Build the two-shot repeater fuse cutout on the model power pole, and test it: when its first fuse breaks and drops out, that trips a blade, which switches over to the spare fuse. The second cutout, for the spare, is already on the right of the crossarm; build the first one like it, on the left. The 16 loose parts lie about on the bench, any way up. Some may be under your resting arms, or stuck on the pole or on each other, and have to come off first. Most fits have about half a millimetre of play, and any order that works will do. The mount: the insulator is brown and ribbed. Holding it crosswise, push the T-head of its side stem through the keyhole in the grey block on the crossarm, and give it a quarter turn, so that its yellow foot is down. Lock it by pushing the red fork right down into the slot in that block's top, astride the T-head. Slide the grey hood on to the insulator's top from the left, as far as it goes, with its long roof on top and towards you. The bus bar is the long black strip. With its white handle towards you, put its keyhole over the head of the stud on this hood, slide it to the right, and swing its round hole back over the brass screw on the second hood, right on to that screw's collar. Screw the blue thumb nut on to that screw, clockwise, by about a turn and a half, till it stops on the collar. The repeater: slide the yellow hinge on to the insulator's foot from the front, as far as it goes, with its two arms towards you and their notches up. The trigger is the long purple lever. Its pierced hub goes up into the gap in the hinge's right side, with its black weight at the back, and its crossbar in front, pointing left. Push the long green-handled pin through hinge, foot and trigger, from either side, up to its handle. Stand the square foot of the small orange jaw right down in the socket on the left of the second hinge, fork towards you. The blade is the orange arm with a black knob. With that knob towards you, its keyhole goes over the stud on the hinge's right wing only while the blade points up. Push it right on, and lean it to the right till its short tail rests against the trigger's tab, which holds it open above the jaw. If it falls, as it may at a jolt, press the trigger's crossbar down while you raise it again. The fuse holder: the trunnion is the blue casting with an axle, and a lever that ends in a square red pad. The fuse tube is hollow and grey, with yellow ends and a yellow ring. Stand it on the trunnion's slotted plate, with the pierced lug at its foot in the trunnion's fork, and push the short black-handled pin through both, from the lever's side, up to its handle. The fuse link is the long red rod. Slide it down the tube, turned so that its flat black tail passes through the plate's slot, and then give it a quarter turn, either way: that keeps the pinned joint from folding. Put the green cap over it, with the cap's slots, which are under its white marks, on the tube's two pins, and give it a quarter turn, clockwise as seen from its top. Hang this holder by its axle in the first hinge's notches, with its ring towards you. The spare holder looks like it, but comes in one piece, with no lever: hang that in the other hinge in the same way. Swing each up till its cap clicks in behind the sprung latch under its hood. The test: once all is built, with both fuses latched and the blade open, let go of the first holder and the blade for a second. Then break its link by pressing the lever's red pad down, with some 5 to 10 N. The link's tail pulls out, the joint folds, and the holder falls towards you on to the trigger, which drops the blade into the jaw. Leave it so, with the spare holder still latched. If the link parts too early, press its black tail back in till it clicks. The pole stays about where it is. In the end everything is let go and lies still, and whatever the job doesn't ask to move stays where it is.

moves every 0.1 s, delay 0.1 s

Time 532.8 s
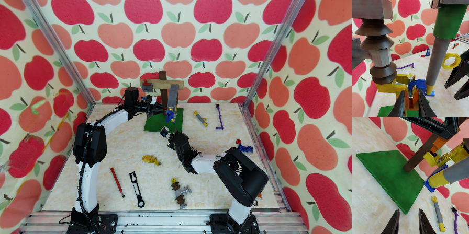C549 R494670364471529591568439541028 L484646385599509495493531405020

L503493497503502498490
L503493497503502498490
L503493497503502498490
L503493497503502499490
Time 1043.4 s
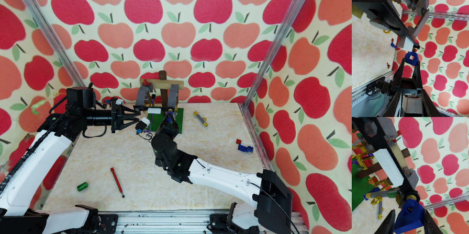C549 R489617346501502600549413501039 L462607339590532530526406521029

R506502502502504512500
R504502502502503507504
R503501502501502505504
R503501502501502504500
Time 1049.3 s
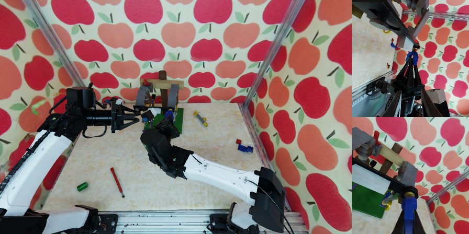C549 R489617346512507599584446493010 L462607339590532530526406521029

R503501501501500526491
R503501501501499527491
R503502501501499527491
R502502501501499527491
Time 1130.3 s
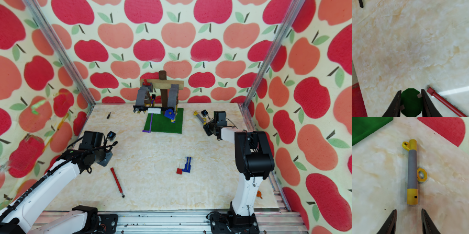C549 R546690390481570569584475548035 L410672334490585552589530467028

R499496503 L537450530528498473490
R499496503 L535450527526499475490
R499496503 L531452523524500478490
R499497503 L524460520520500483490
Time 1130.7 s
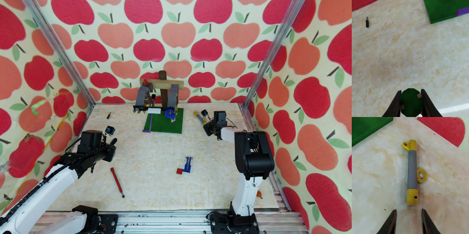C549 R546690390481570569584475548035 L418665338503576565595518475029

R500498502 L521462518518501485490
L519463516517501486490
L519462515517502486490
L519462515518502487490
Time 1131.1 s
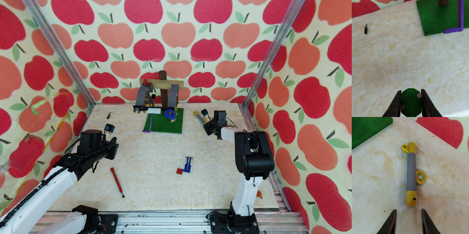C549 R546689391481569570584475548035 L422661340509571570597510477029

L517463514517502488490
L517464514516502488490
L516463513516502489490
L516462513516502489490
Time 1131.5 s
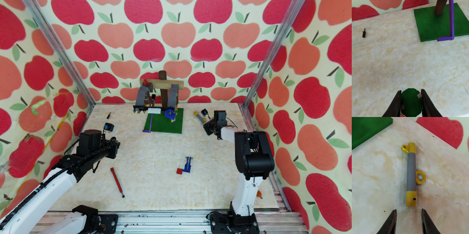C549 R546689391481569570584475548035 L424659340513567573597505478029

L515464513516502490490
L513466513515502491490
L511468512514502492490
L510469511514503493490
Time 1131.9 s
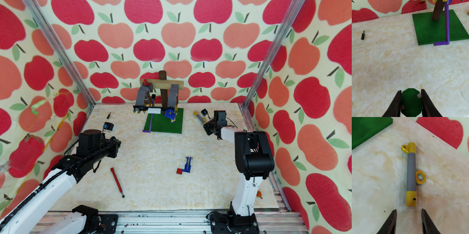C549 R546689391481569570584475548035 L425657341515565574598502478029

L510470511514503493490
L510470511514503494490
L509470511513502494490
L509470512513502494490
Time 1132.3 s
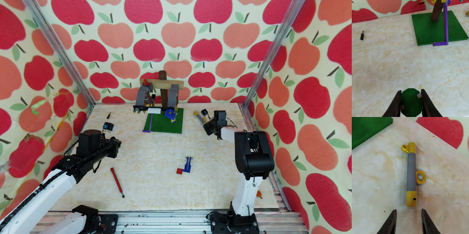C549 R546689391481569570584475548035 L426657341516565574597502478029

L509470512513502494490
L509470512513502494490
L509470512513502494490
L509470512513502494490
L508471511513502495490
L507475510511502496490
L505480508509501497490
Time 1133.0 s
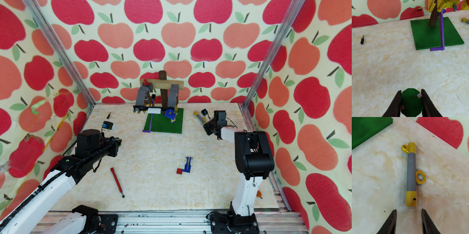C549 R546689391481569570584475548035 L427653342519560578597500477029

L504485507506501498490
L503487506506501498490
L503487506505501498490
L502487506505500498490
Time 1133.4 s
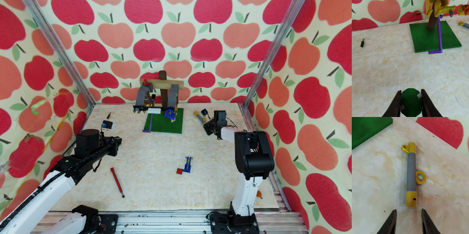C549 R546689391481569570584475548035 L427653342519559578597500476029

L502488506505500498490
L502488506505500499490
L502488506505500499490
L502488506505500499490
L501488506505500499490
L501488506505500499490
L501488506505500499490
R500505505 L501488506505500499490
R500510510 L501487506505500499490
R498513513 L501488506505500499490
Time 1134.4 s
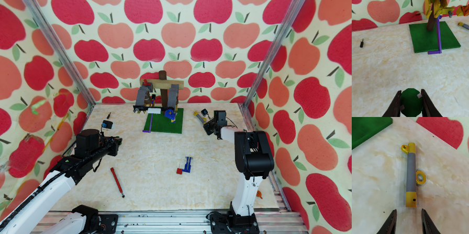C549 R546690392481569570584475548035 L428652343520558579597499476029

R497513511 L501490505504500499490
R496509509 L501491504504500499490
R497506509 L501491504503500499490
R497504508 L501492503503500499490
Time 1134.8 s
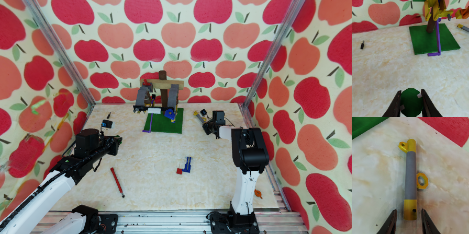C549 R546694396481570569584475548035 L428652343520557580597499476029

R497504507 L500493503
R496505506 L500493503
R496506506 L500493503
R496506505 L501493503
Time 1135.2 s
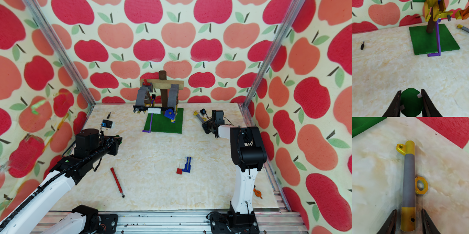C549 R545695398480569570584475548035 L428652343520557580597499476029

R497504503 L501493503
R498502501 L501493503
L500493503
L500493503
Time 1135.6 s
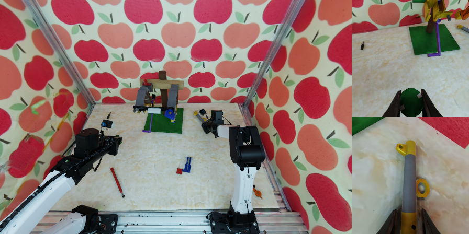C549 R545697399480569570584475548035 L428652343520557580597499476029

R498500500 L500493503
L501493503
L501493503
L501493502
L500494502
L500494502
L500494502
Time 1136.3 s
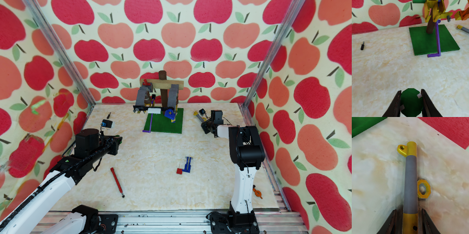C549 R544697399480569570584476548035 L428651343520556580597499476029

L500494502
L500494502
L501494502
L501494502
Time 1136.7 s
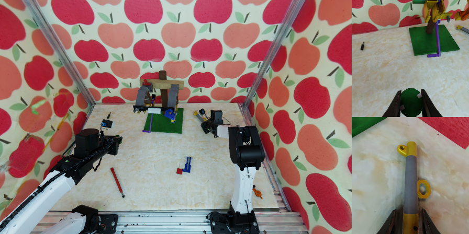C549 R544697399481569570584475548035 L428651343520556580597499476029

L501495502
L500495502
L500495502
L500495501
L500495501
L500495501
L500495501
L500495501
L500496501
L500496501
L500496501
L500496502
L500495502
L500496501
L500496501
L500497501
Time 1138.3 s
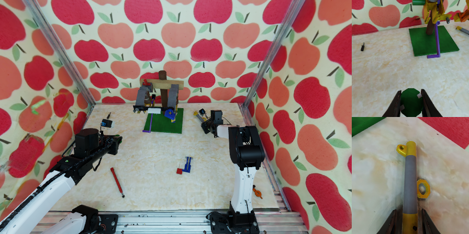C549 R544697399481569570584475548035 L428650344520555581597499476029

L500497501
L500497501
L500497501
L500497501
L500497501
L500497501
L500498501
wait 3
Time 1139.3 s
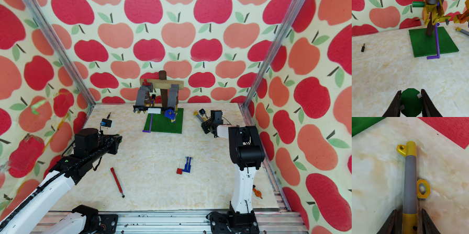C549 R544697399481569570584475548035 L428650344521555581597499476029

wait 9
R500500499500500500464
R500500500500500500464
R500500500500500500481
R500500499500500500481
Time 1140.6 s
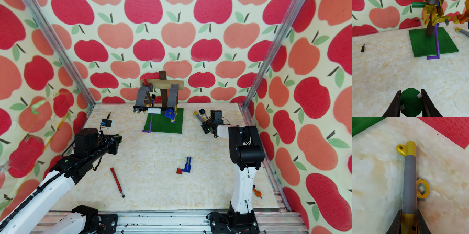C549 R544697399481569570584475548020 L428650344521555581597499476029

R500500499500500500481
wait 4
R500491499 L515504501500506500490
R500481499 L530509501500512501490
R500475499 L538512502500516501490
R500466498 L542518500499518501490
R499457499 L542520498499519501490
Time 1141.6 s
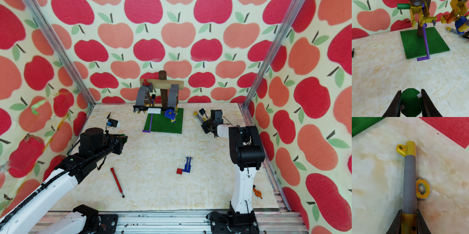C549 R544696398481571568584476548020 L437651345531554578593499464029

R499453501 L541520496500518501490
R496447493505501502490 L541523493499519502490
R493447483505503503490 L540526490499518502490
R491448475504504505490 L540526488499519502490
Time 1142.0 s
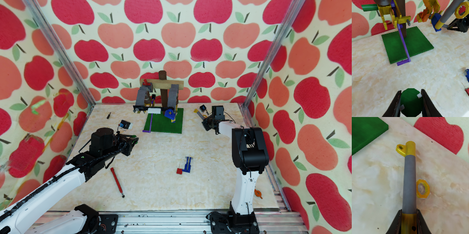C549 R544684397481569569585476547020 L451654344545553572585498448029

R491453469503505505490 L541527485499519502490
R493460466502505505490 L540526483500519502490
R495464464501506505490 L539526482500519502490
R496466463501506506490 L538526479500519502490
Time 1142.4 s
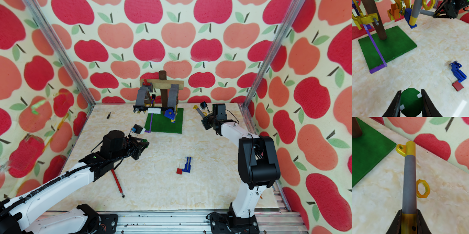C549 R540671387479566572587479544020 L464659340558553562574499433029

R496467462502507506490 L537526478500519501490
R497468461502507506490 L536527476500519501490
R498471459502507506490 L534527473499519501490
R499473458503507507490 L534527471500519501490
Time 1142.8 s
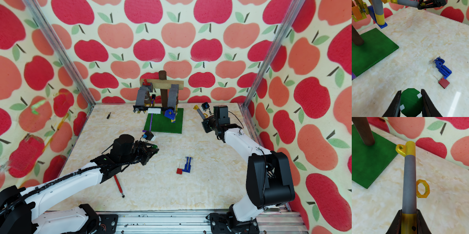C549 R538661376479563575590484539020 L476664334569552551560499420029

R500476457502507507490 L533526469500519501490
R500479456502507507490 L531527467500520502490
R501481456502507507490 L529527466500520502490
R502485454502507508490 L527527464500519501490
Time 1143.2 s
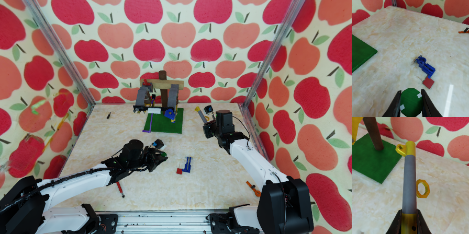C549 R537655364478560577593489535020 L486667327576551539546499411029

R504489453502507508490 L525528461500519501490
R504493453502507509490 L523529460500520501490
R505496454502507509490 L522527460500520501490
R504498469501506506490 L520527458500520501490
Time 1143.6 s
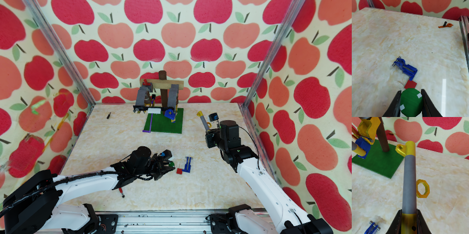C549 R537651348476555580595497530020 L496673315584550523527500404029

R504500484500505503490 L518527456500520501490
R504502496499504501490 L514526458500518501490
R504504498 L508523468499514501490
R503503498 L503524475499511501490
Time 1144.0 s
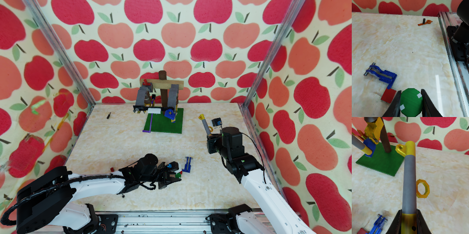C549 R537650344476554581596501528020 L503677304587549508510500400029

R503502498 L501527481499508502490
R503501499 L499530481499507502490
R503501499 L498527483499506503490
R503501499 L496523487499505502490
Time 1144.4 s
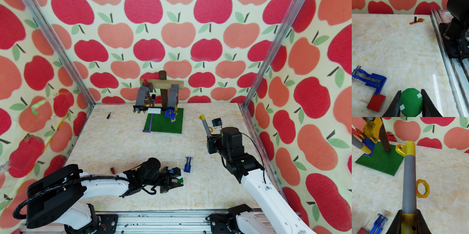C549 R537650344477555580596501527020 L504681301588548504505500400029

R503501499 L495520491500504502490
R503501499 L494522492499503503490
R503501499 L493525492498503504490
R502501499 L493526492498502504490
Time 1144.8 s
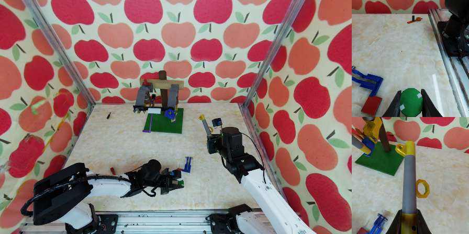C549 R537650344477555580596501527020 L505683300588547503503501400029

R502500499 L493526492498502504490
R501498499 L492523491498502503490
R500498500 L492519492499502503490
R500498499 L493516492499502503490
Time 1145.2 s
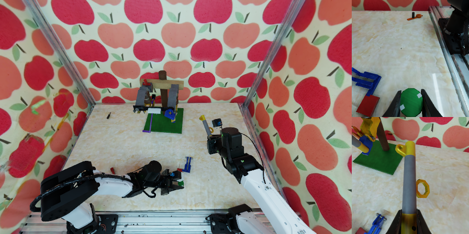C549 R538651344478555580597500526020 L505687300588547503503501400029

R500497499 L493515492498502504490
R500497499 L493516492498502504490
R500497500 L492517491498502504490
R500497499 L492517492498502504490
R500497499 L492517491498502505490
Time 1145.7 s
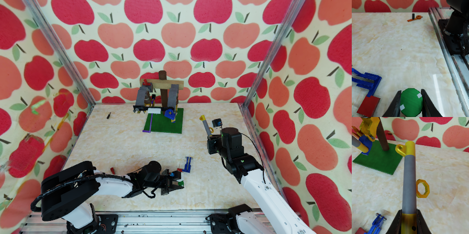C549 R538651344478555580597500526020 L505686300589546503503501400029

R500497499 L492518491497502505490
R500497500 L492518491497502505490
R500497499 L492518491497502505490
R500497500 L492518491497502505490
R500498500 L491518491497502505490
L492516492498502505490
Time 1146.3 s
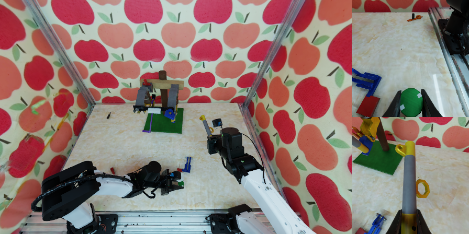C549 R538651344478555581597500526020 L504688300588547503503500400029

L495511494499502503490
L497507496
L497507496
L497506496
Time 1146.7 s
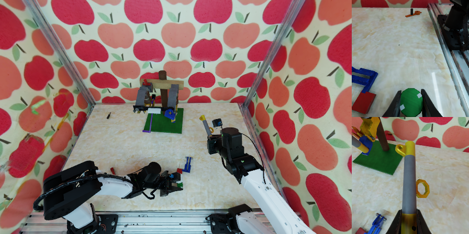C549 R538651344478555581597500526020 L504689299588548502502500400029

R500498500 L497506496
R500498500 L497506496
L497506496
L497506496
L497506496
L497505497
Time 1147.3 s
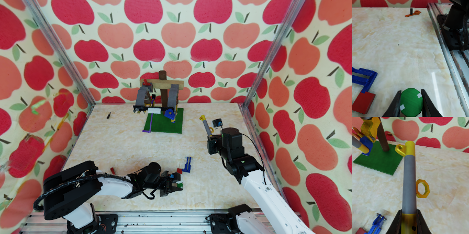C549 R538651343478555581597500526020 L504689299587549501502500400029

L498504498
L498503499
L498502499
L499502499
hold
hold
hold
L499502500
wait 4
L499504501
L498507502
L498506502
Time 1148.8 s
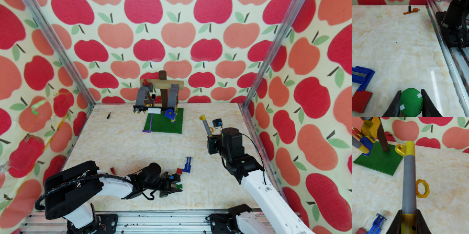C549 R538651344478555581597500526020 L503691298586550500501499400029

L500505502
L502502503
L502502503
L500502502
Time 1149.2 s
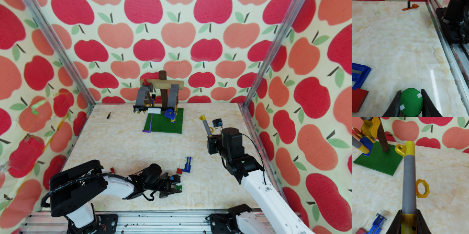C549 R538651344478555581597500526020 L503693298587550500500499400029

L499501502
L498502502
L499502502
L499502502
L498502502
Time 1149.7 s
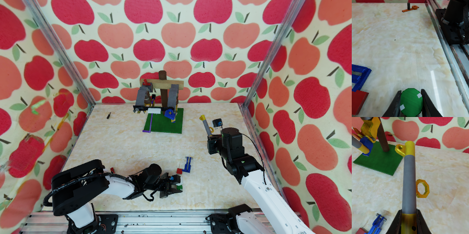C549 R538651344478555581597500526020 L503693298587549500500500400029

L498502502
L498502502
L498502502
L498502502
L498502501
L498502501
L499502501
L499502502
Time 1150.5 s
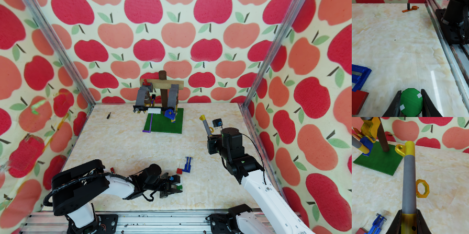C549 R538651344478555581597500526020 L503693298587549500500500400029

L499502502
L500501501
L501501500500500500490
L500500500500500500518
L500501500500500500518
L500501499500500500516
hold
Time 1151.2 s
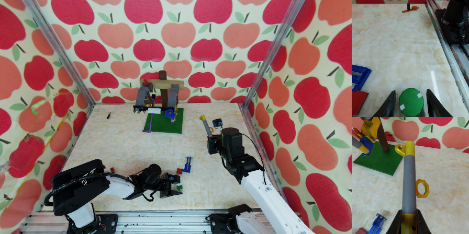C549 R538651344478555581597500526020 L503693298587549500500500400045

hold
hold
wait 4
R495503499494501506490 L491495501
R491506498489502511490 L482490501
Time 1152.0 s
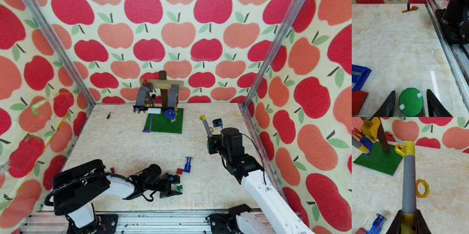C549 R538651344478555581597501526020 L503694298587549500500500400045

R488509497483503516490 L476485500
R485508495480503518490 L475477501
R483506493479504519490 L480480511497499501484
R484506491477506519490 L484488521493498504484
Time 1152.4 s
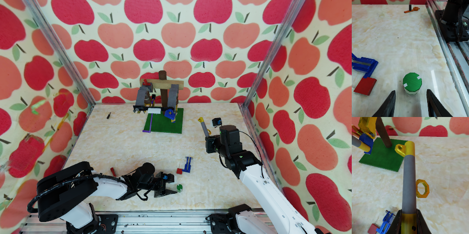C549 R534653343472563572596518521020 L496689299588548502502500400038

R485506490477506519490 L488494532489496507491
R486507489477507518490 L493494537487496508500
R489505489481505514490 L496495527488498506500
R490504490482506512490 L492499525486498507500
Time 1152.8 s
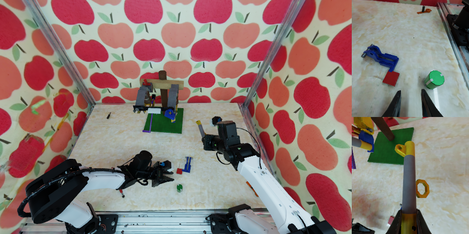C549 R531655342466571561593535511020 L493685313586551504510493401030

R491503490482506512490 L488501524484498507500
R491502491483506512490 L487497528484497506500
R490502490482506512490 L485492530484496505500
R491502489481506512490 L483491528483496504500
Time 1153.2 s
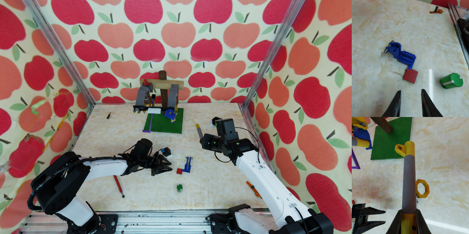C549 R529656340463575554590544501020 L490684322583555503515482403030

R491501490482506511490 L483491524483496504500
R491501489479507511490 L488495512486498503500
R489501487477509512490 L493498498490501502500
R488501486475510513490 L497500491493502501500
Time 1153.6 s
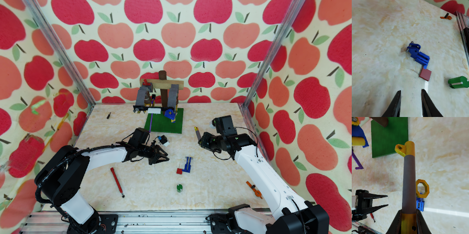C549 R526656339458580544584552486020 L486682332582558501522471407030

R488501483473511513490 L499499493495502500500
R488500482472511513490 L500498495496502500500
R488499482472512513490 L500498496497502500500
R489498482471512512490 L501498496497502500500
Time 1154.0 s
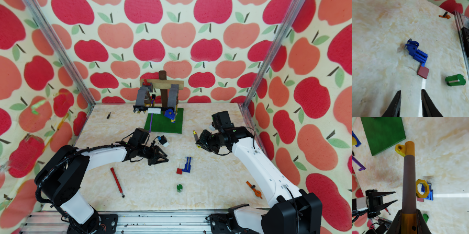C549 R523656337454582533577556469020 L485682331581558500522469407030

R489497481471512512490 L501497497
R490496482471513511490 L501496497
R490496481470513511490 L501496497
R490495481470513510490 L501496497
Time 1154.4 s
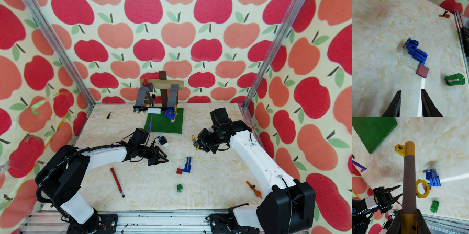C549 R520655334448583518565553446020 L485683331581558499521468408030

R490494481469513509490 L501496498
R490492481469514509490 L501496498
R490491481468514508490 L501496498
R490490481468514508490 L501496498
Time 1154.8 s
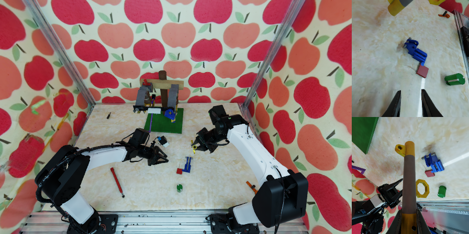C549 R517653332443582506554543427020 L485683331581558499521468408030

R491490481467514507490 L501496498
R491490481467514507490 L502496498
R491489481467514507490 L501497499
R491488482467514506490 L501498499
